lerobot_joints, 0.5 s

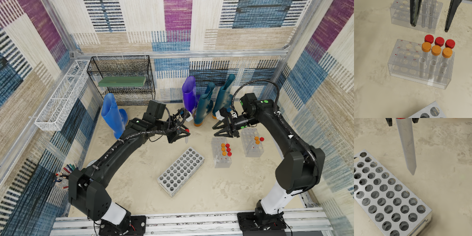R joints 6 98 93 -75 -59 -77, 321 -122 257, -2 86 -51, 100 0 -4, 35. L joints -30 88 82 -37 39 29, 309 12 274, 18 -82 -54, -97 -23 3, 21. Camera -107 58 887, 63 -1 -78, -3 -100 -1
{"right_j1.pos": 6.1, "right_j2.pos": 98.4, "right_j3.pos": 93.3, "right_j4.pos": -74.9, "right_j5.pos": -59.2, "right_j6.pos": -77.1, "right_grip.pos": 38, "left_j1.pos": -29.6, "left_j2.pos": 87.9, "left_j3.pos": 81.9, "left_j4.pos": -37.2, "left_j5.pos": 38.8, "left_j6.pos": 29.4, "left_grip.pos": 22}

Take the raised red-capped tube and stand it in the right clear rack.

{"right_j1.pos": 16.0, "right_j2.pos": 104.4, "right_j3.pos": 98.8, "right_j4.pos": -66.6, "right_j5.pos": -60.5, "right_j6.pos": -70.0, "right_grip.pos": 39, "left_j1.pos": -23.9, "left_j2.pos": 86.4, "left_j3.pos": 82.9, "left_j4.pos": -43.4, "left_j5.pos": 44.4, "left_j6.pos": 36.5, "left_grip.pos": 18}
